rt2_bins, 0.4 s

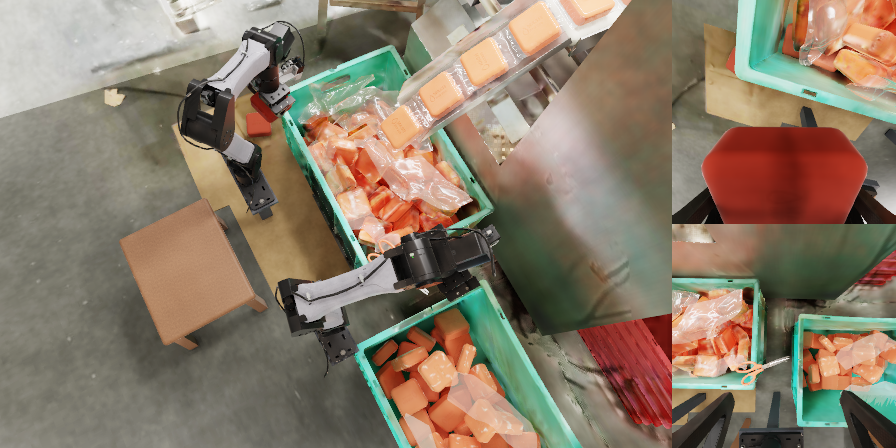R 277 -275 653, 48 -1 -88, -1 -100 1, 92. L 143 353 442, -8 1 -100, 26 -96 -3, 87. Camera -36 -352 1662, 13 25 -96, 88 -48 0

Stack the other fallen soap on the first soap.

0 128 128 128 128 128 128 0 118 164 117 132 125 156 128
